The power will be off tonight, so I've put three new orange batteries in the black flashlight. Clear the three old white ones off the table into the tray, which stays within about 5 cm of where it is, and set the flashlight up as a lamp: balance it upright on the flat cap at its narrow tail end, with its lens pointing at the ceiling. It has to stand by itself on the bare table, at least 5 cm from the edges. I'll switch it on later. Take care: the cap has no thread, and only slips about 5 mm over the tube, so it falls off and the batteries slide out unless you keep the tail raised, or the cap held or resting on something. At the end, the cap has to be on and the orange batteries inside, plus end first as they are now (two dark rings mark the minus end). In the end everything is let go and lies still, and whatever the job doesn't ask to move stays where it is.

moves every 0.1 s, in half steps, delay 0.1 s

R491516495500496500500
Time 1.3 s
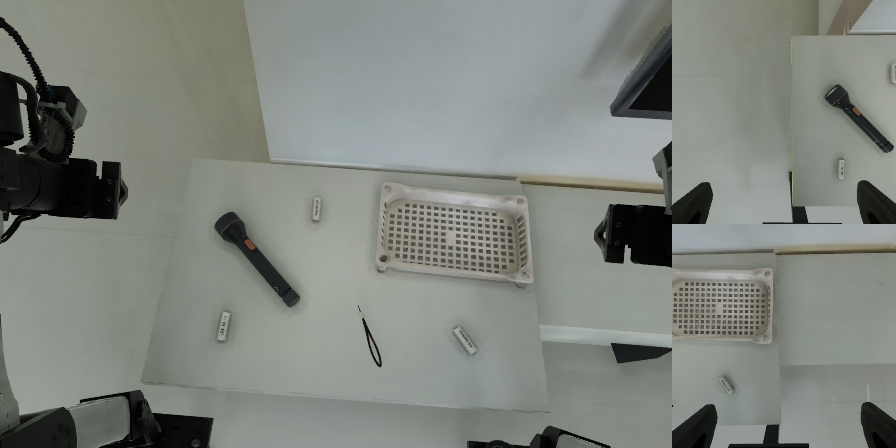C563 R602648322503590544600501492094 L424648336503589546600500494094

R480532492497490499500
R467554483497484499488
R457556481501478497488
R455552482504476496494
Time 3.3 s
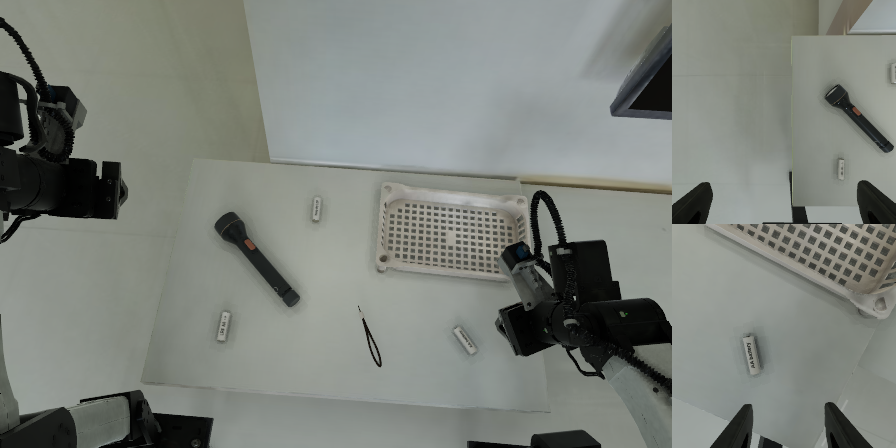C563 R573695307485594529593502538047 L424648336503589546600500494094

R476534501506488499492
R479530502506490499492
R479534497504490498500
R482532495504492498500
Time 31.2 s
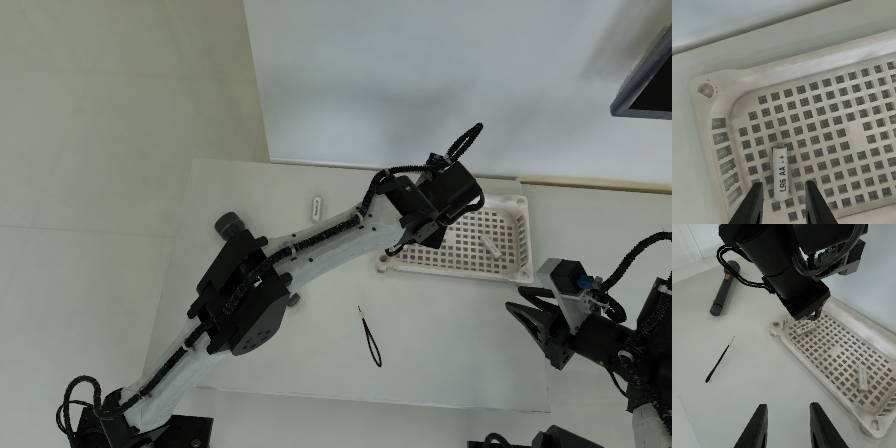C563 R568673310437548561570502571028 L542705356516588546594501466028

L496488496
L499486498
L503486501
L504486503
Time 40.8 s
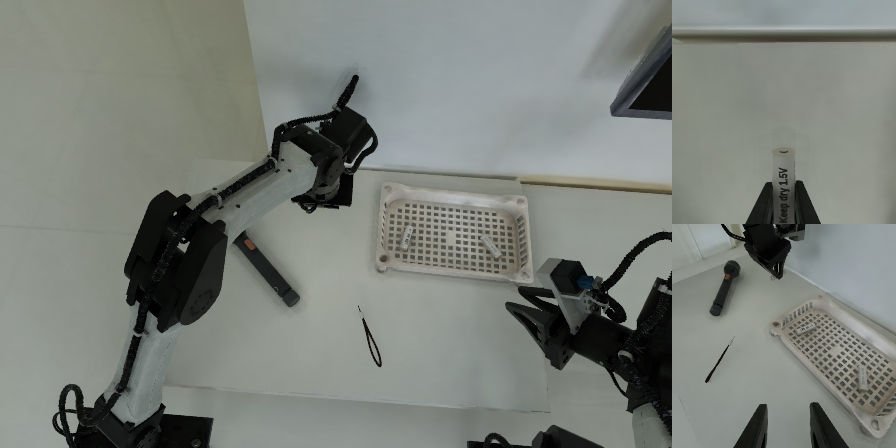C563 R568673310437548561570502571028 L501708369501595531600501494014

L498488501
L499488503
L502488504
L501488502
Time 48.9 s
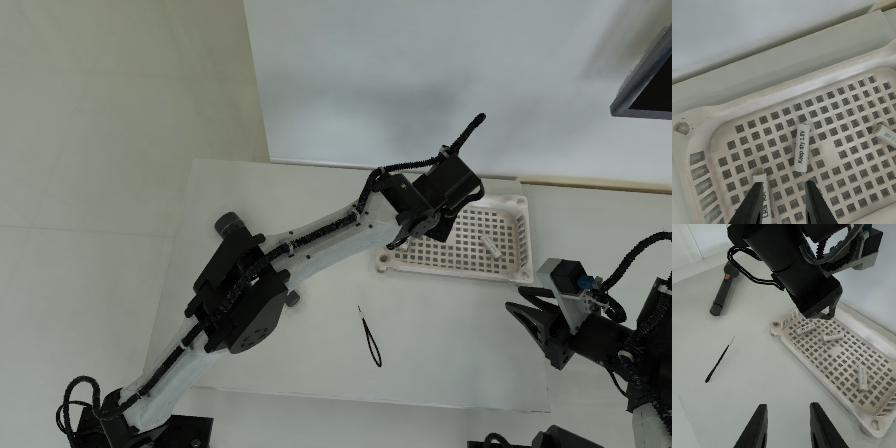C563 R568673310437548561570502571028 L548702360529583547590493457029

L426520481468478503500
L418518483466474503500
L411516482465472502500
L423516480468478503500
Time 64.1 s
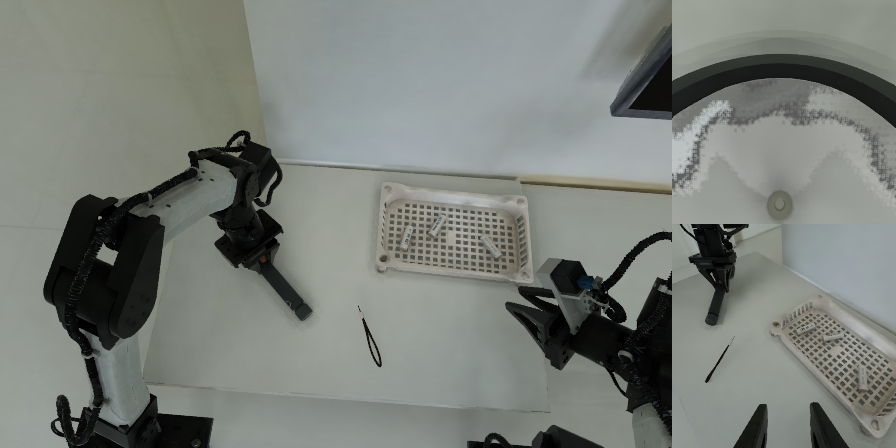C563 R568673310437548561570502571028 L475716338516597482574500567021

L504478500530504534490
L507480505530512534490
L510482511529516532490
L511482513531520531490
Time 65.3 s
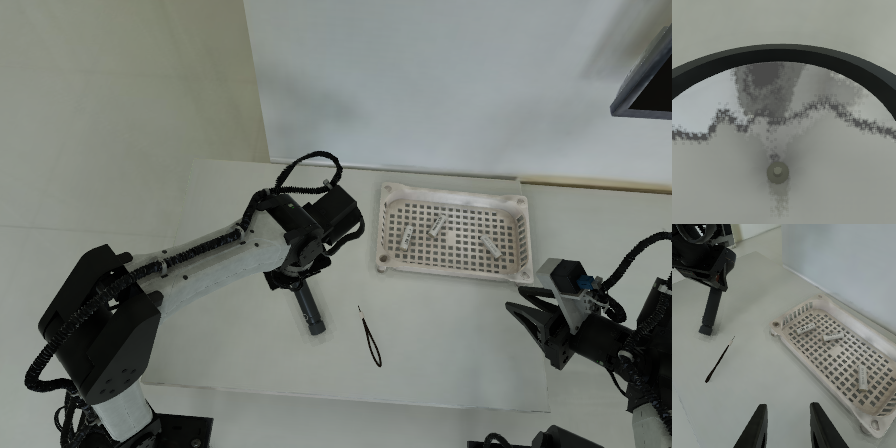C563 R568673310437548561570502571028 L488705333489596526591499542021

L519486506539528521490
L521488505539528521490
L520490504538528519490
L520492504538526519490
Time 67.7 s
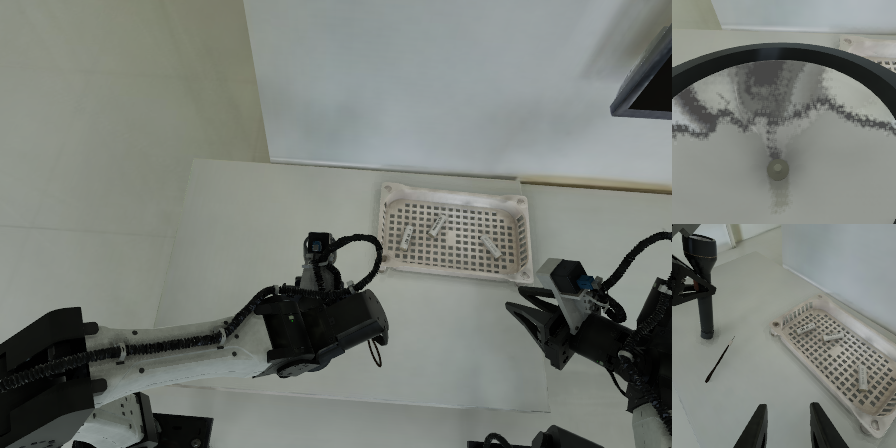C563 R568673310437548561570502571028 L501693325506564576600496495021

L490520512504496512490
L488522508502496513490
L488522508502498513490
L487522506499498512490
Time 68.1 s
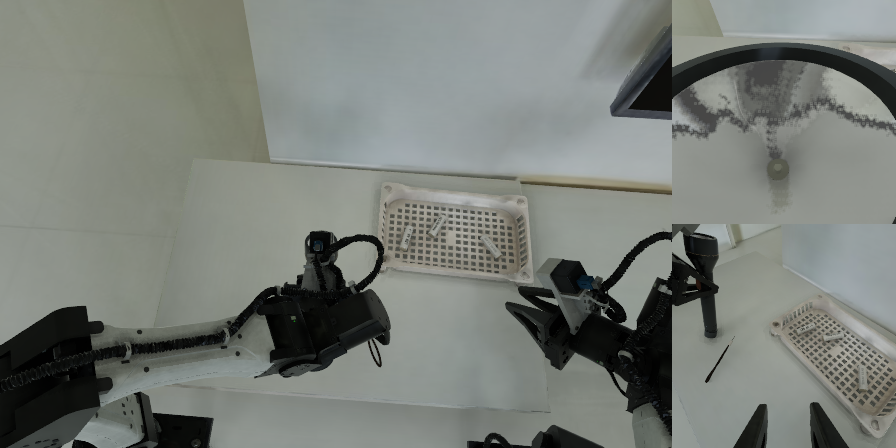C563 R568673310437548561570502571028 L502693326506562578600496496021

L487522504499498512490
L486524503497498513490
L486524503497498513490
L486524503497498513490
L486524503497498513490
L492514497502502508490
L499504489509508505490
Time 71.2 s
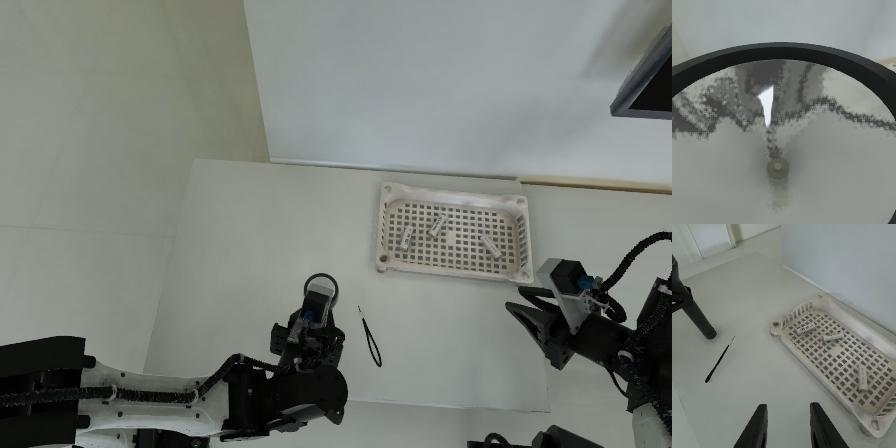C563 R568673310437548561570502571028 L502691315528529592596502471021

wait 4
L502500499498500501518
L502500499498500501518
L502500499500500500515
hold
hold
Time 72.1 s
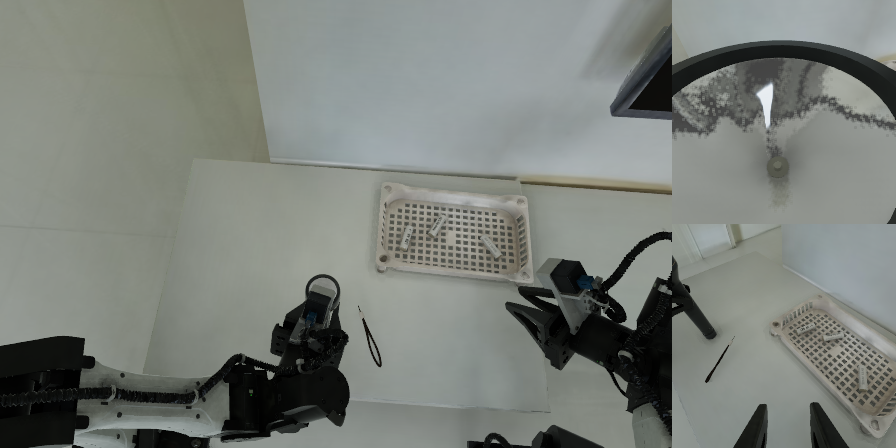C563 R568673310437548561570502571028 L502691315528530591595503470037

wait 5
L499498503499500498505
L501496502499500498505
L500492500499500498506
L500486500
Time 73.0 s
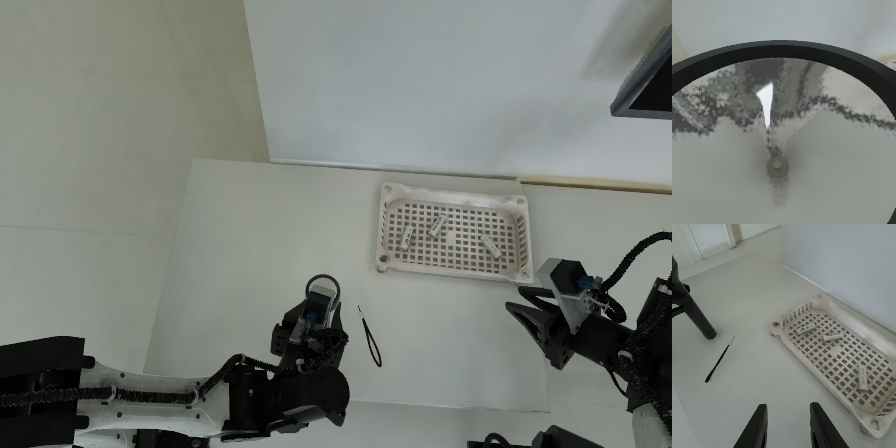C563 R568673310437548561570502571028 L502691315528530591595503470043

L499484503499500498505
L501480502
L501480502
L502480504
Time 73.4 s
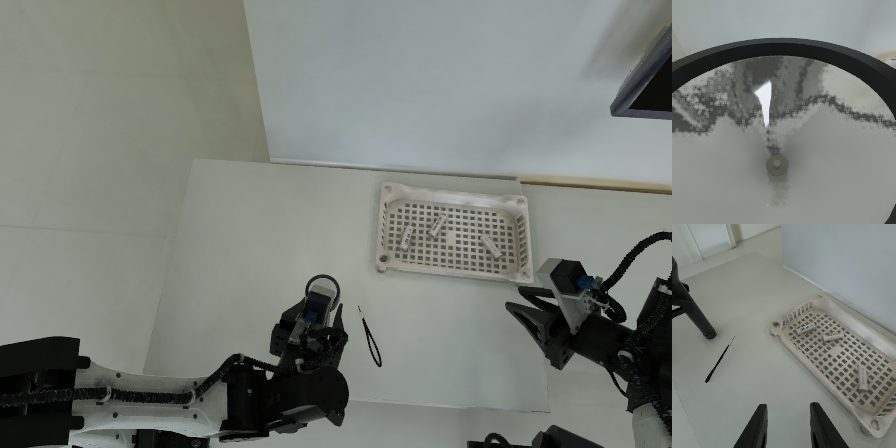C563 R568673310437548561570502571028 L502691314528531591595503469048

L502480504
L502480504
L502480504
L500480504503496496500
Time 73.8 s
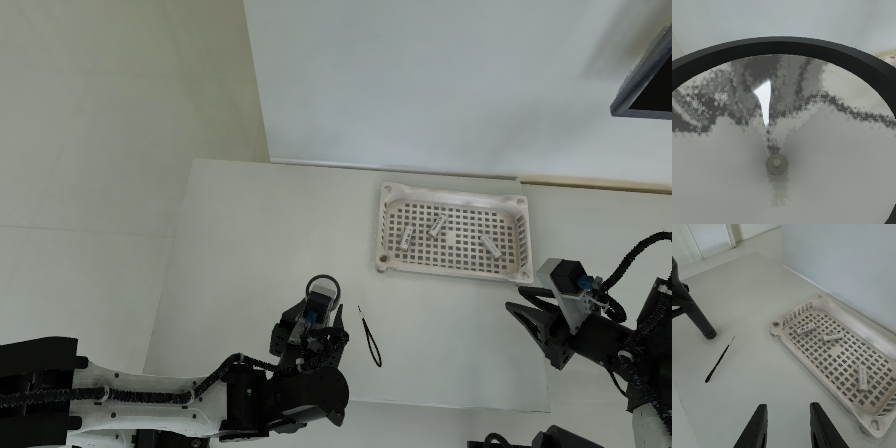C563 R568673310437548561570502571028 L502691314529532590595504468048

L502480504504498496500
L504482503504498494500
L502482504504498494500
L504482503504498494500
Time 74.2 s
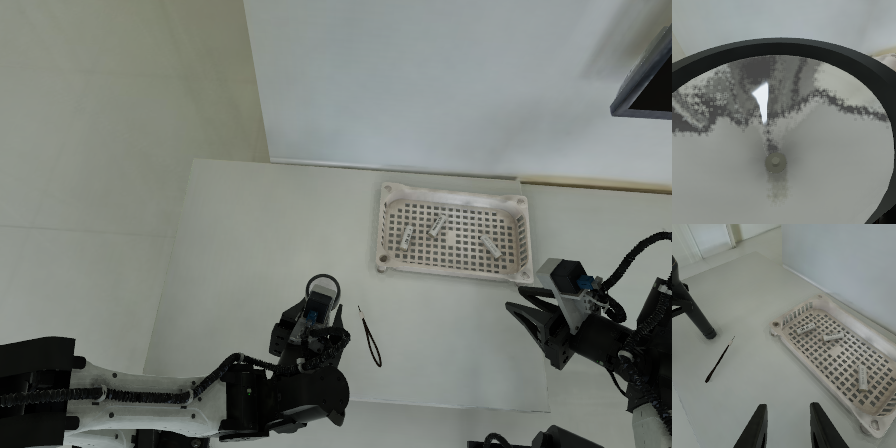C563 R568673310437548561570502571028 L502691314528533590595505468048

L504484503504498494500
L504488503
L502492504
L502492504
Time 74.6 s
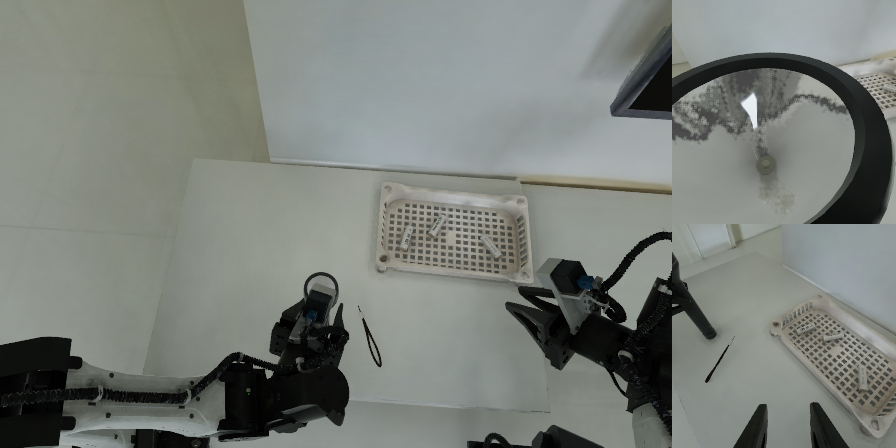C563 R568673310437548561570502571028 L503690314529532590595503468048

L501492502
L501494502
hold
hold
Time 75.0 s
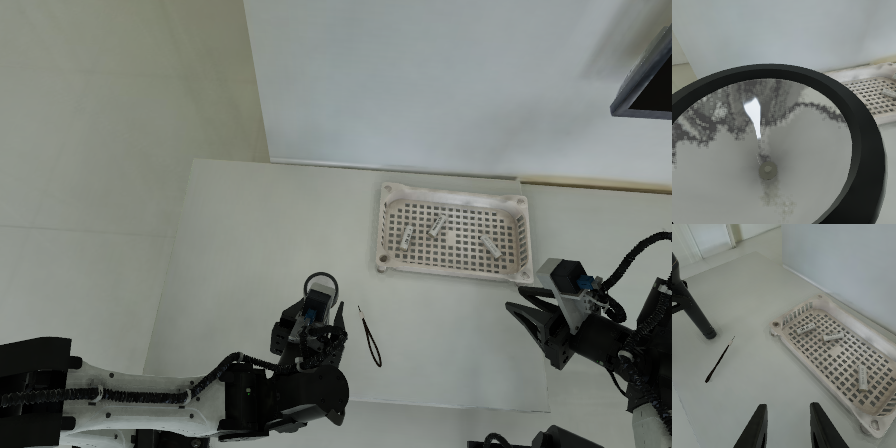C563 R568673310437548561570502571028 L503689314529531591595502469048

hold
hold
hold
L495502489499500503514
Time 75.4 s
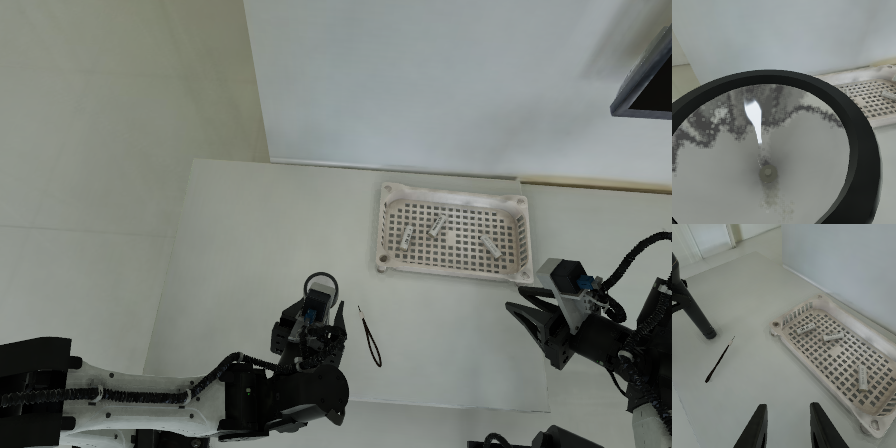C563 R568673310437548561570502571028 L503689314529530591595502469048

L491502478499500503514
L487500464499500503515
L480498456498498501509
L472496447497496504505
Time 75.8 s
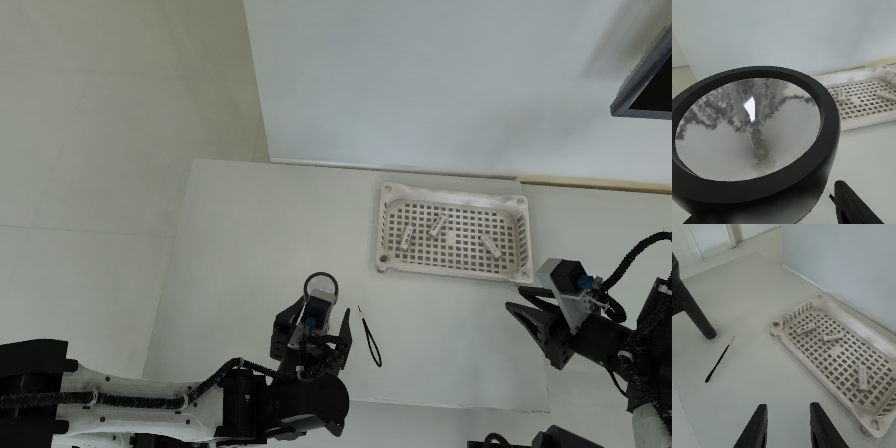C563 R568673310437548561570502571028 L503688311530529591595501468067

L465496444498494505500
L462502454499494507500
L457506463500492509500
L455508473501492511500
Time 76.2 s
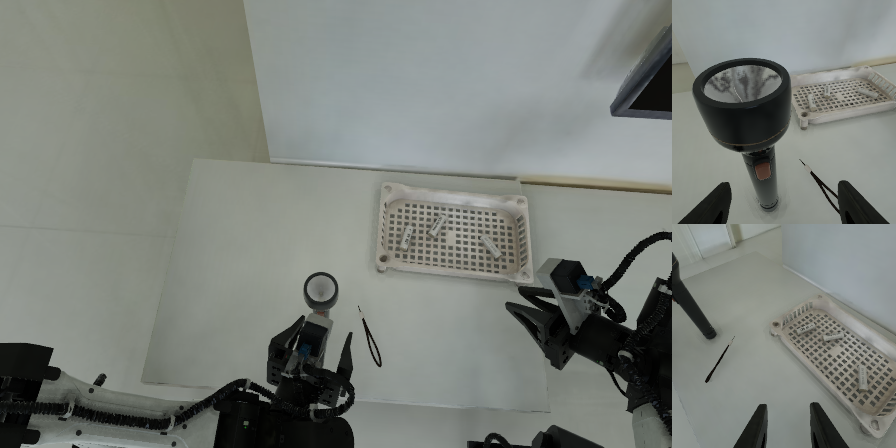C563 R568673310437548561570502571028 L503685302532529590594499467070

L460504473500494509500
L463504478503494510500
L463508485504494512500
L466510490504494512500
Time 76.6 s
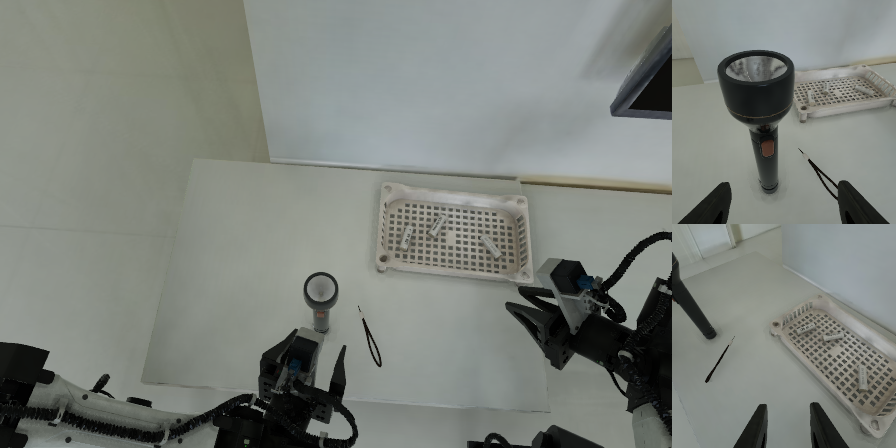C563 R568673310437548561570502571028 L501683297532530590595496468070

L469512491504494513500
L472512489505496515500
L474510488505496515500
L472510489505496515500
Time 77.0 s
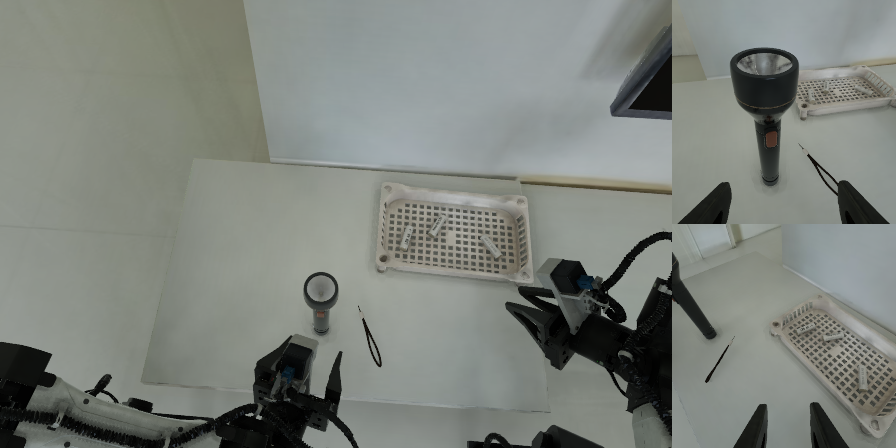C563 R568673310437548561570502571028 L499683295531530590595494469070

L473510495506496517500
L474512502508496516500
L474512506508498516500
L478510504508498516500
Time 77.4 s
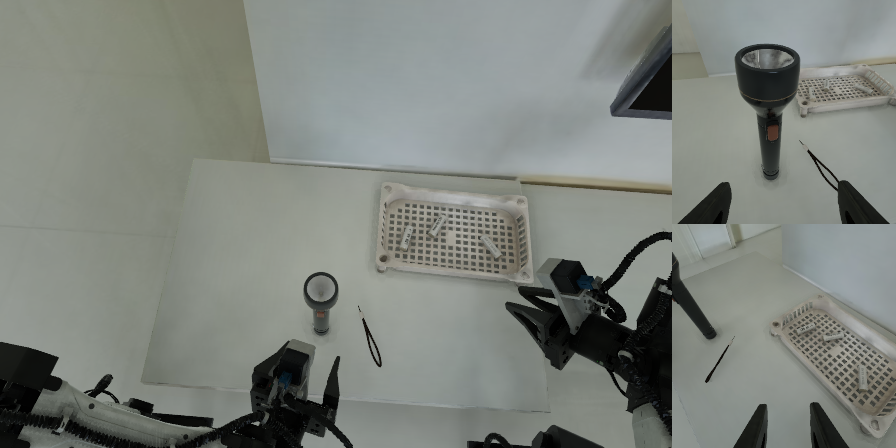C563 R568673310437548561570502571028 L499683293531531590595494470070

L478512504508498516500
L478512504508498516500
L482510504506500517500
L484508504505500515500
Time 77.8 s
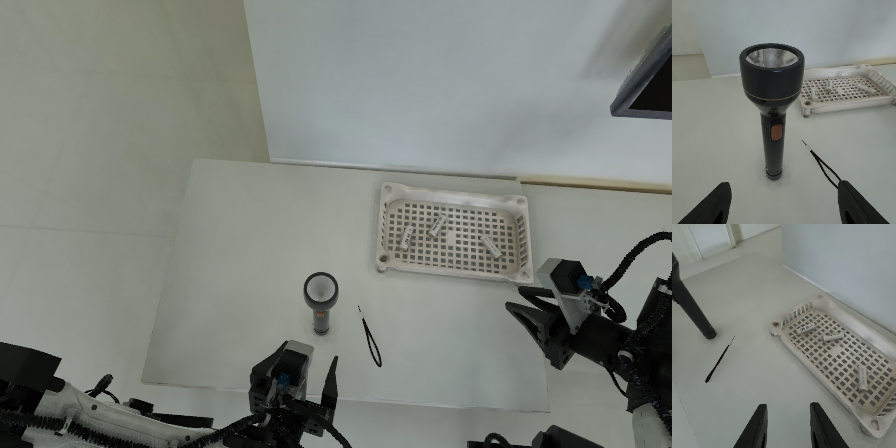C563 R568673310437548561570502571028 L498683293530530591595496470070

L488506504504500512500
L490506503504500509500
L494506501
L496504502
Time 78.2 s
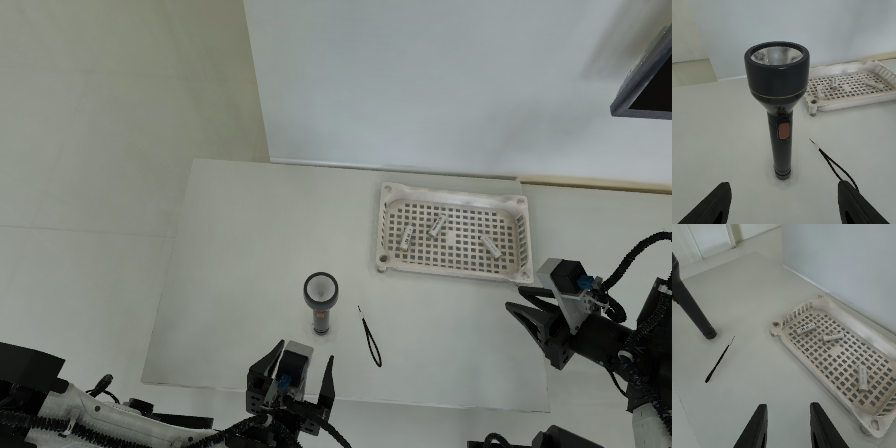C563 R568673310437548561570502571028 L496684293528530591595501470070

L498504501
hold
hold
hold
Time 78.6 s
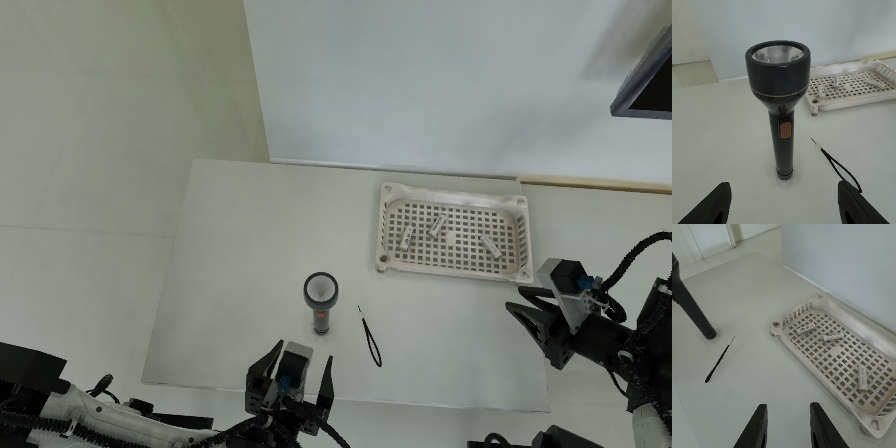C563 R568673310437548561570502571028 L496684293528530591595502470070

hold
hold
hold
hold
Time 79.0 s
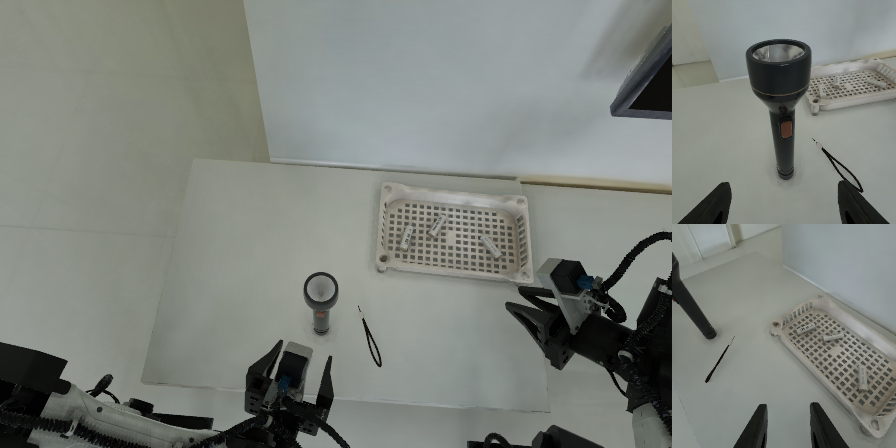C563 R568673310437548561570502571028 L496684293528530591595502470070

hold
hold
hold
hold
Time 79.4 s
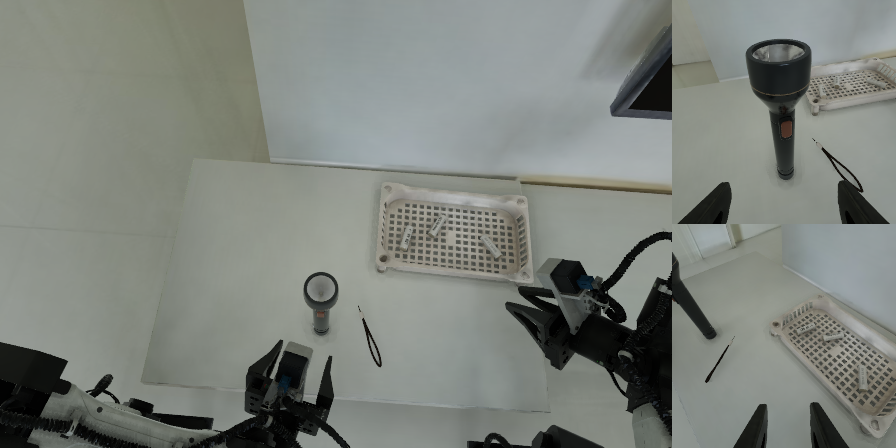C563 R568673310437548561570502571028 L496684293528530591595502470070

hold
hold
hold
hold
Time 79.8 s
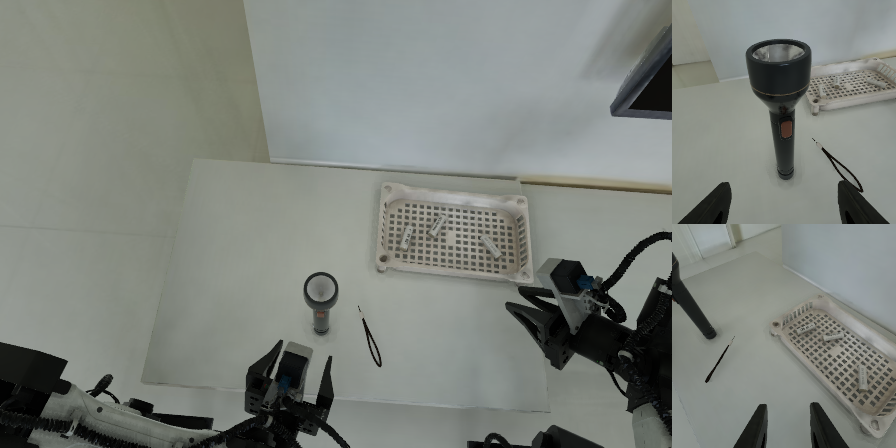C563 R568673310437548561570502571028 L496684293528530591595502470070

done
